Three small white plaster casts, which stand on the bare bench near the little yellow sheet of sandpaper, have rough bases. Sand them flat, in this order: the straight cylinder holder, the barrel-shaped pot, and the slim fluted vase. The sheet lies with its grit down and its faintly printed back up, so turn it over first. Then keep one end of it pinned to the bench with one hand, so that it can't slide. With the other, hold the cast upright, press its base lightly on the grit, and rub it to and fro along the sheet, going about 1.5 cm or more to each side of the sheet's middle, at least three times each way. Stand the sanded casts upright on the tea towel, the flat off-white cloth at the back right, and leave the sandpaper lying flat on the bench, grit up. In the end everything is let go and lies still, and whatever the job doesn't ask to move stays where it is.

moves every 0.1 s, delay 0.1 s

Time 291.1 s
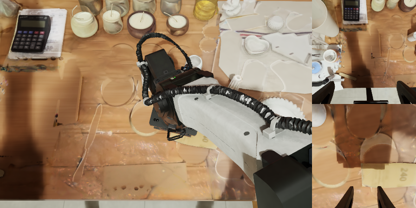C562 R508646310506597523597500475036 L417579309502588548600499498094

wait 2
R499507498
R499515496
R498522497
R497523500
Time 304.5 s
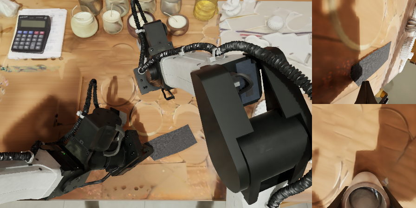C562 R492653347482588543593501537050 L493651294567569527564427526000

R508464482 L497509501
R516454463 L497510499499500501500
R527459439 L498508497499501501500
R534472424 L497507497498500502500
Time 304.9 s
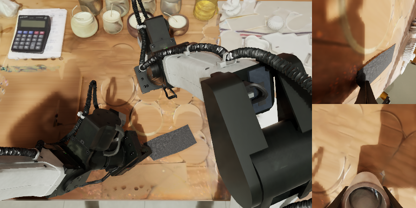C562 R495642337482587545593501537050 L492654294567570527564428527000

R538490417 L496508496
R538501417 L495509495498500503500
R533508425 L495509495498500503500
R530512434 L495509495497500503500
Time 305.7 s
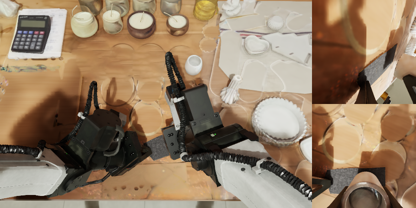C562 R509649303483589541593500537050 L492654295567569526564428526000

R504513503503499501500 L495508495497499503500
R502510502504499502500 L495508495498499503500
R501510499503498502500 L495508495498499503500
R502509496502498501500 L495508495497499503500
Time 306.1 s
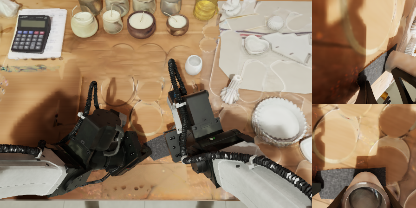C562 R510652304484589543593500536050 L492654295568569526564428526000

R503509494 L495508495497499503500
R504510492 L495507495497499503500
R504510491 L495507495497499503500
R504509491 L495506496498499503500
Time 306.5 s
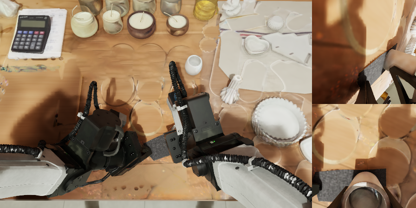C562 R510653304483588545593499537050 L492654295568569526564427526000

R504509491 L495506496498499503500
R504509491 L495506497498499503500
R504509491 L495506496498499503500
R504509491 L495506496498499503500
R504509491 L495506497498499503500
R504509491 L495506497498499503500
R504509491 L495506497498499503500
R504509491 L495506497498499503500
R504509491 L495506497498499503500
R504510490 L495506496498499503500
R504509490 L495506497498499503500
R498511489497498505500 L491513492495499505500
R492513487495496509500 L487519487493499508500
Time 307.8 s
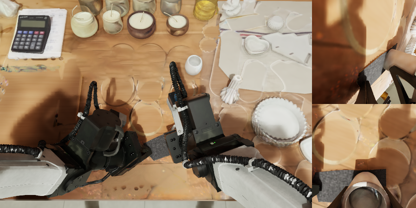C562 R510653304482587545593500537050 L492654295568569526564427526000

R479513481495496508500 L487519487493499508500
R466513474495496507500 L487519488493499507500
R463515471497497501500 L488518489493499507500
R470517469497499496500 L488518489493499507500
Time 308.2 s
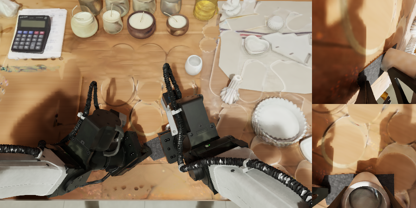C562 R501652303477585547591502542050 L492654295568569526564428526000

R495516478498503491500 L488518489493499507500
R514515485498505489500 L488518488493499507500
R532515493495504492500 L488518489493499507500
R545515498494503493500 L488518489493499507500
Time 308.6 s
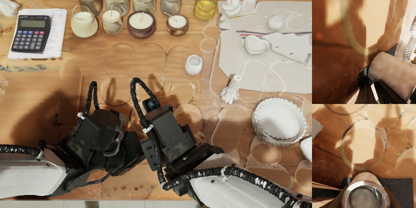C562 R497652302480584550591496542050 L492654295568569526564428526000

R550516500492502497500 L488518489493499507500
R550517498491501499500 L488518488493499507500
R526516485490497503500 L488518489493499507500
R503515475489494507500 L488518489493499507500
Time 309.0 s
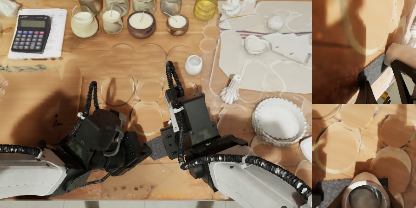C562 R510652308481584550594501535050 L492654295568569526564428526000

R481515466489494505500 L488518489493499507500
R468514460490495504500 L488518488493499507500
R465515458492496499500 L488518488493499507500
R471517460494499495500 L488518489493499507500
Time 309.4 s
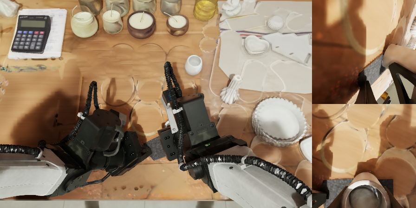C562 R501652304476584548590502543050 L492654295568569526564428526000

R497516473496504490500 L488518489493499507500
R519515484497507487500 L488518489493499507500
R537515494495505490500 L488518488493499507500
R549515500495503491500 L488518488493499507500
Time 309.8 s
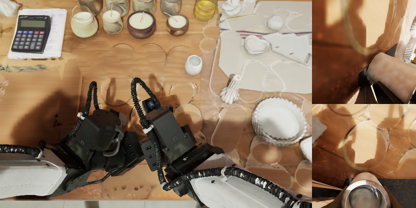C562 R496652302478584550590498543050 L492654295568569526564427526000

R553516501493503495500 L488518488493499507500
R550517497491500498500 L488518489493499507500
R525516484489496503500 L488518489493499507500
R504515475488494506500 L488518489493499507500
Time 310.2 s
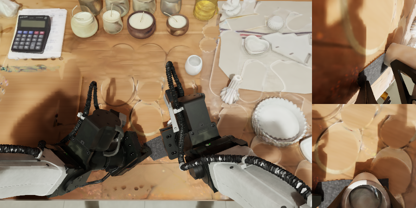C562 R510652308480584550593501536050 L492654295568569526564427526000

R481515465489494505500 L488518488493499507500
R468514460489496504500 L488518488493499507500
R465516458491497499500 L488518489493499507500
R472517460493500494500 L489517489493499507500
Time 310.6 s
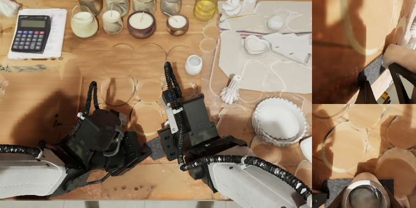C562 R501652305476584548591502542050 L492654295568569526564427526000

R497516472495504490500 L489518489493499507500
R517515483497506487500 L488518488493499507500
R536515493495505490500 L488519488493499507500
R549514499494503491500 L488518488493499507500
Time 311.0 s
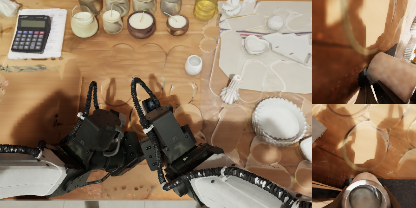C562 R498652303479584550591498542050 L492654295568569526564427526000

R553516500492503495500 L488518489493499507500
R551517497491501498500 L488518489493499507500
R525516484489496503500 L488518489493499507500
R504515475488494506500 L488518488493499507500
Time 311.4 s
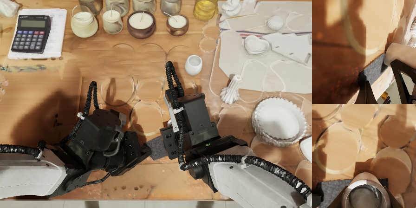C562 R510652308480584550593501536050 L492654295568569526564427526000

R482515465489494505500 L488518488493499507500
R469514459489495504500 L488518489493499507500
R465515458491497499500 L489517489493499507500
R472517460493500494500 L489518489493499507500
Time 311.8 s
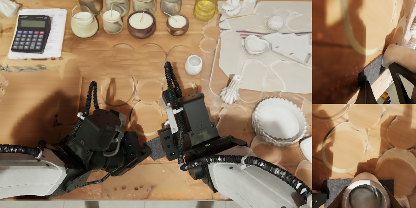C562 R499652303475584548590502544050 L492654295568569526564427526000

R497516472496504490500 L488518488493499507500
R518515484497506487500 L488519488493499507500
R537514493495506490500 L488518488493499507500
R549514499495504490500 L488518489493499507500
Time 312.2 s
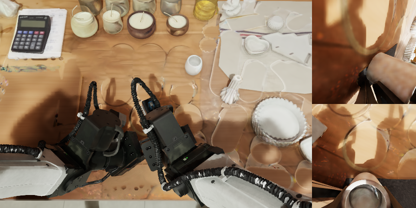C562 R496652302478584550590498543050 L492654295568569526564427526000

R554516501493503495500 L488518489493499507500
R550517498491500499500 L488518489493499507500
R532504488491496499500 L488518488493499507500
R517491481492494498500 L488518488493499507500
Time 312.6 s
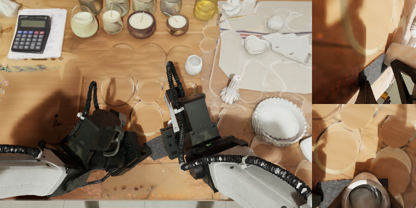C562 R511652308481584550594500535050 L492654295568569526564427526000

R508464479492494497500 L488518488493499507500
R506438485494496499500 L489518489493499507500
R518424499497502500500 L493512493496499505500
R532430503496506501500 L497506497498500503500
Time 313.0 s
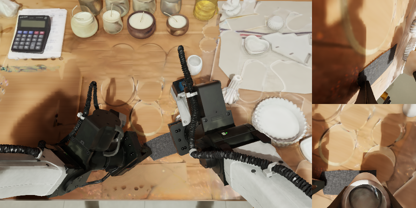C562 R515631310483584551593498535050 L492654295568569526564427526000

R555464506492513500500 L495509495497499504500
R566490511490516500500 L493512492496499505500
R570506518490518501500 L493512493496499505500
R568507525493518502500 L493511493496499504500
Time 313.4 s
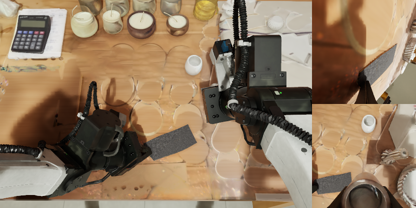C562 R539627318496588547599499511050 L492654295568569527564427526000

R566498533499518502500 L493511493496499504500
R566493538502518502500 L493511493496499505500
R567491542504519501500 L493511493496499505500
R570490545505520501500 L493511493496499505500
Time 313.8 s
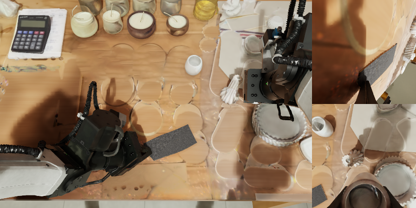C562 R560629327505590543600499491050 L492654295568569527564427526000

R572490546505522500500 L493512493495499505500
R575489545505524500500 L493511493495499504500
R575493543504526500500 L493511493495499504500
R576496540503527500500 L493512493495499505500
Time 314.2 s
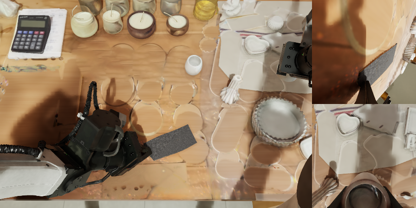C562 R588628345516588545594500466050 L492654295568569527564427526000

R558523526501522500500 L493511493495499504500
R540549513499517501500 L493511493495499504500
R518562500498511502500 L493511493495499505500
R509560499500507501500 L493511493495499505500
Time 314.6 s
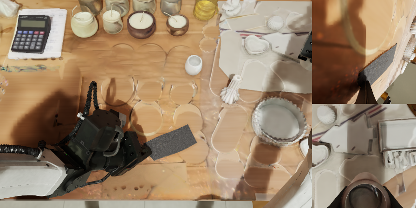C562 R600640350521589540588500453050 L492654295568569527564427526000

R505543498502504500500 L493512493495499505500
R507525501504503498500 L493511493495499504500
R508508503505503498500 L493511493495499504500
R507501502504503498500 L493511493495499505500
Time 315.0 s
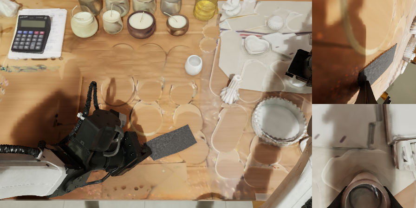C562 R600652350522589540588500452050 L492654295568569527564427526000

R505502498502503499500 L493511493495499505500
R504504495501503500500 L493511493495499504500
R503505494 L493512493495499505500
R502505494 L493511493495499505500
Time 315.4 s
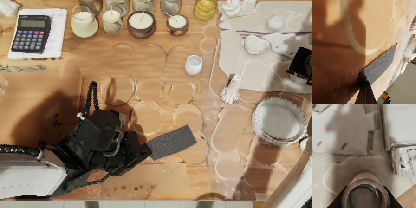C562 R600651351523588542588500452050 L492654295568569527564427526000

R502503494 L493511493495499504500
R503500497 L493511493495499504500
R502500497 L493511493495499505500
R500500497 L493511493496499504500
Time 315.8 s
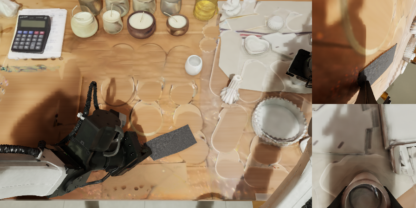C562 R601652350523588542587501450050 L492654295568569527564427526000

R499500497 L493511493495499504500
R499500497 L493511493495499505500
R499500497 L493511493495499505500
R499500497 L493511493495499505500
R499500497 L493511493495499504500
R499500497 L493511493495499504500
R499500497 L493511493495499505500
R499503497 L493512493495499505500
R499507497 L493511493495499505500
R499510497 L493511493495499505500
R499513497 L493511493495499504500
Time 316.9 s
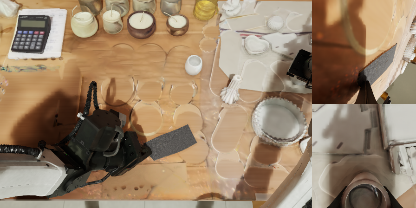C562 R601652350524587543586501450050 L492654295568569527564427526000

R499514497 L493511493495499505500
R499516497 L493511493495499505500
R499516497497500501520 L493512493495499505500
R498516497497500501520 L493511493495499505500
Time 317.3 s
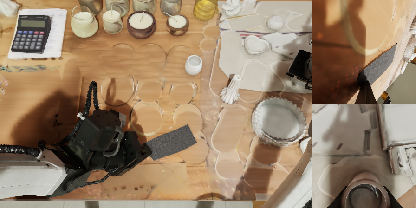C562 R601653350525587543586501450056 L492654295568569527564427526000

R498514498497500501513 L493512493495499505500
R498512501 L493511493495499504500
R498511502 L493512493495499505500
R497511502 L493512492495499505500
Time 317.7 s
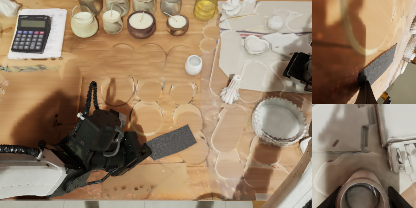C562 R601654349525588541586500449069 L492654295568569527564427526000

R495498498 L493511493495499505500
R493482494 L493511493495499504500
R487456486 L493511493495499504500
R481432478501498500500 L493511493495499505500
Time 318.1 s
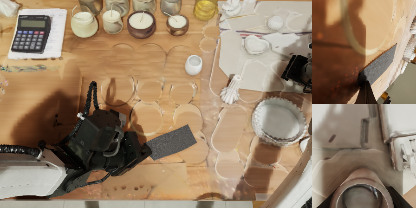C562 R600656347523589538586500449069 L492654295568569527564427526000

R458428485503491500500 L493512492495499505500
R437439495504484499500 L493512493495499505500
R415469502501476501505 L493511493495499505500
R404491505498472502505 L493511493495499504500
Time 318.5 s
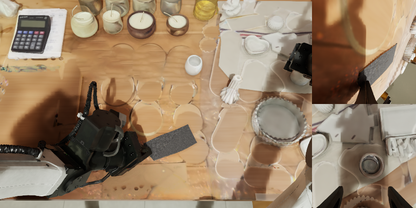C562 R582638346520588544592499461072 L492654295568569527564427526000

R405496505498471501505 L493511493495499504500
R409490507500472501500 L493512493495499505500
R411484510503472501500 L493512493495499505500
R411482511504472501500 L493511493495499504500
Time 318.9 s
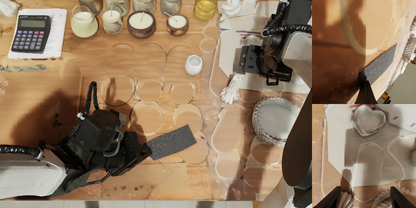C562 R557640349508590543599499484075 L492654295568569527564427526000

R415491507504476501500 L493511493495499504500
R420499505504480502500 L493512493495499505500
R438504503504487502500 L493511493495499505500
R455505506505493502500 L493511493495499505500
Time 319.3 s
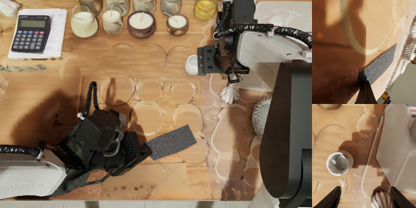C562 R529642350497590544600499509075 L492654295568569527564427526000

R475503508505498502500 L493511493495499504500
R489501508504500502500 L493511493495499505500
R496499507503501501500 L493512493495499505500
R496497506503500501500 L493512493495499505500
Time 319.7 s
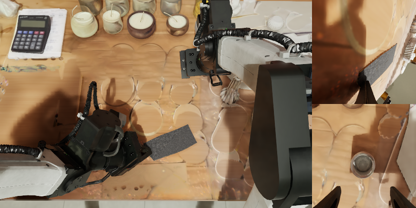C562 R525643350496589545600500510075 L492654295568569527564427526000

R496497505503500501500 L493511493495499504500
R496497505503500501500 L493511493495499504500
R497497504 L493512493495499505500
R498498503 L493512493495499505500
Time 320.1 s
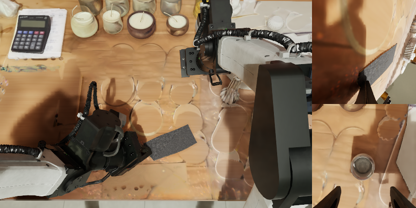C562 R525643352495588547600501509075 L492654295568569527564427526000

L493511493495499504500
L493511493495499504500
L493511493495499505500
L493512493495499505500
